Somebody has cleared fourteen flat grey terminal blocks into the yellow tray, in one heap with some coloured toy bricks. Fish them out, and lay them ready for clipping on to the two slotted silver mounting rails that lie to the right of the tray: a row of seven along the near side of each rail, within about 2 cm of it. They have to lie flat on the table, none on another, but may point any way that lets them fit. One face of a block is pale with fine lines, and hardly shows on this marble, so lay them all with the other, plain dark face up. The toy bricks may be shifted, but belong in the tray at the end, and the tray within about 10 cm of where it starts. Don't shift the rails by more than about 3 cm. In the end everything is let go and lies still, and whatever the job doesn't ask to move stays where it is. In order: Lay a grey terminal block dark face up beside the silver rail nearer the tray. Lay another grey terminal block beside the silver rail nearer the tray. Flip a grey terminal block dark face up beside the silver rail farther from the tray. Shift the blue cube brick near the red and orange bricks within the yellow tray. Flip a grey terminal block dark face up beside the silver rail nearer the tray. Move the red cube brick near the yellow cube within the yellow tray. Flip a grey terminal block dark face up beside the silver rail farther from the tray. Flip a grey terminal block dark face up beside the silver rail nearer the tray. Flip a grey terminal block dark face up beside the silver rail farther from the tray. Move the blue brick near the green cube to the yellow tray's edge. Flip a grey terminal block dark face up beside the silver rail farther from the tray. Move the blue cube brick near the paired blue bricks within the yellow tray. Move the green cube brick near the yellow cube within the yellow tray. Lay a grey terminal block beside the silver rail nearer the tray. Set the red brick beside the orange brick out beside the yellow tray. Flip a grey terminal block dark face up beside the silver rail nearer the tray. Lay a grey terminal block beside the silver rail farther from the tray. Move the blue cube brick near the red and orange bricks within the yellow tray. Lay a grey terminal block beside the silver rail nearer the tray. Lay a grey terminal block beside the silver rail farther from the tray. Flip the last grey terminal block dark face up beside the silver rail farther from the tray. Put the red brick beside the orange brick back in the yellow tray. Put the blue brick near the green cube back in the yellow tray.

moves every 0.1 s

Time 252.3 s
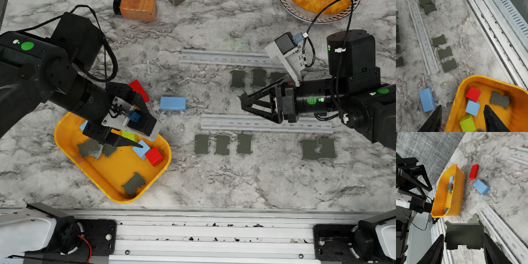C572 R516643312409541511539571558046 L468642296555582483457510410050

R523524480514485480490 L473521467501518522500
R524524481514485480490 L472521467501518522500
R524524481513485480490 L470522466500517522500
R525524482513484480490 L470521468500517523500
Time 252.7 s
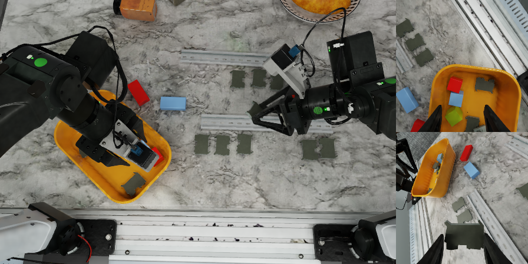C572 R522649308418557507542552574046 L461649288534592479441504419050

R525523483512484480490 L470520468500517523500
R525522484512484480490 L477520476499512517500
R524523484511484481490 L482520484498507511500
R524523484510483481490 L488514491498503506500
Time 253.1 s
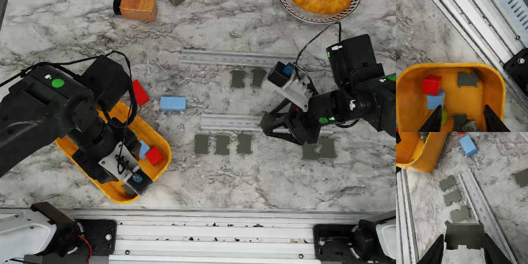C572 R528656305430571505538532587046 L456655283517596478433495426050

R524522484510483481490 L494507495498502503500
R525522483509482481490 L497502496
R525522482509482481490 L497500495498502501500
R525522480508482482490 L496500494497502501500
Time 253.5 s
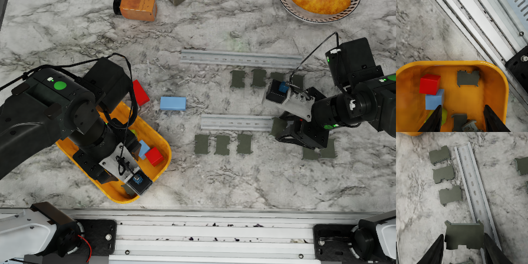C572 R535661304444582505528513595046 L455656283517596479432496426050

R523521479506483484490 L496500493497502501500
R519517478504485487490 L496500493497501501500
R513515481502488490490 L497500493497501502500
R508514482500490493490 L497500494497500501500
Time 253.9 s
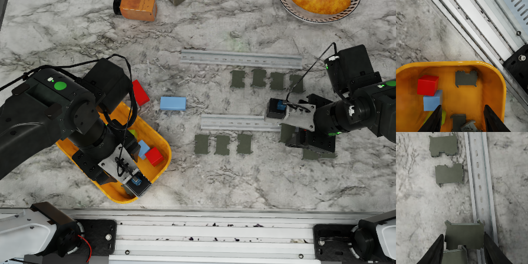C572 R540666302454589506516502599046 L455656282516596478431495427050

R505514483499492494490 L498500496
R504514483498494495490 L499500497
R503514485498495496490
R503515485498495496490
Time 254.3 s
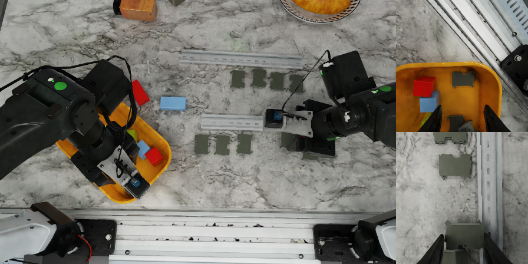C572 R540669301458591506509498600046 L454656282515596477431493428050

R502513486497495496490
R502511486496497497490
R502508487495498498490
R502507487495500499490
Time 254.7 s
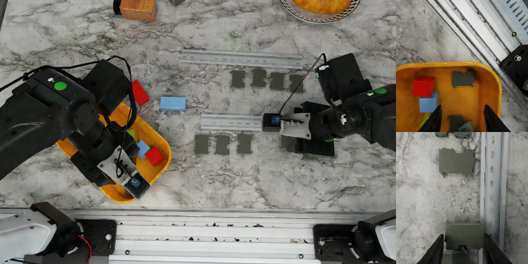C572 R540670301461592506506496600046 L454656281515596477431493428050

R502506486495500500490
R502506486494500500490
R501505487495500500490
R500502491496500501490
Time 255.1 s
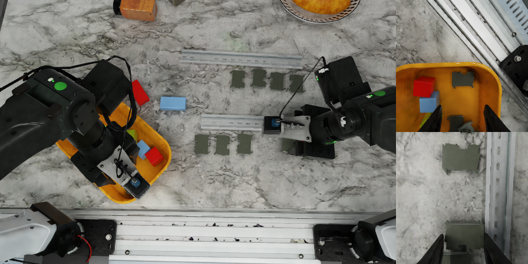C572 R541671300461592505506497600046 L454656281515596477431493428050

R499501493497500501490
R499500495
R499499497
R499499498
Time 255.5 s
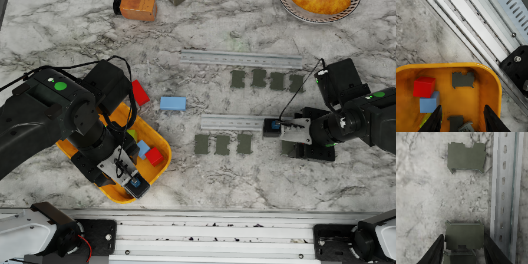C572 R541672298461592503506500600046 L454656281515596476431493428050

hold
hold
hold
hold
R500502501 L500512499502501499506
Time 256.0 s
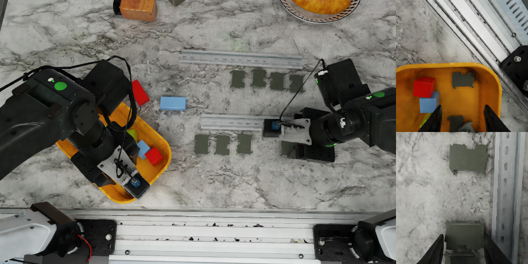C572 R541672298460592502505500600046 L454656281515596476431493428051

R500503501 L500522497504502499506
R499504502 L501525498504502498500
R499504503 L504522502506502497500
R499505504 L506518507507501496500
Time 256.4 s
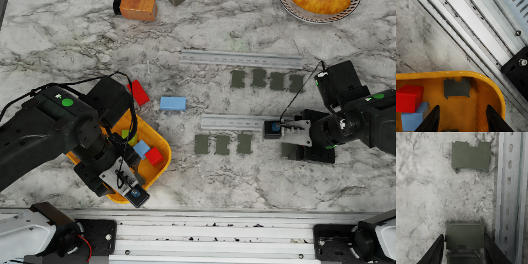C572 R541673297461592501505501600046 L453664278515596476430493429055

R499506503 L506516506507501497500
R499505503 L506513506506501497500
R499504503 L505508507505501498500
R499503504 L505507506504500498500
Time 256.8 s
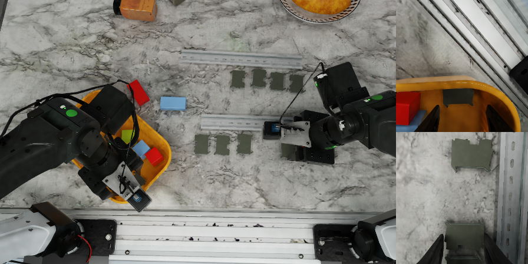C572 R541673297461592502505501600046 L454668278517596479430497429055

R499503504 L505507505504500499500
R499502503 L504509503
R499502503 L504509503
R499501502 L503508504
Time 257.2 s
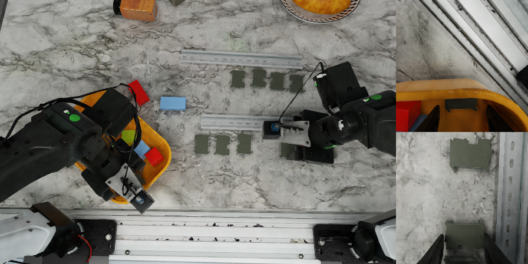C572 R541674297460592502506501600046 L455670278518597481430499429055

R499501502 L502506503
L501504503
L501503502
L500502502
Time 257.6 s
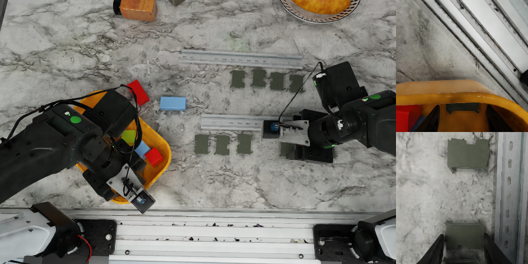C572 R541674298460592502506500600046 L455671278518597482430500429055

L500502502
L500502502
L500502502
L500502502
L499501502
hold
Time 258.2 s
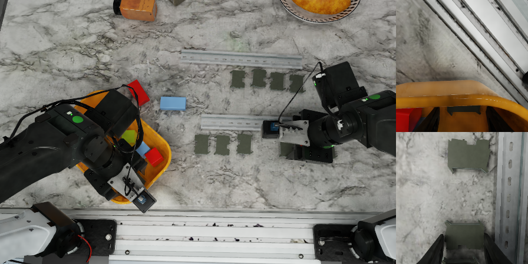C572 R541674298460592502506500600046 L455672279518597482430500429055

hold
hold
L500503500
L501506499
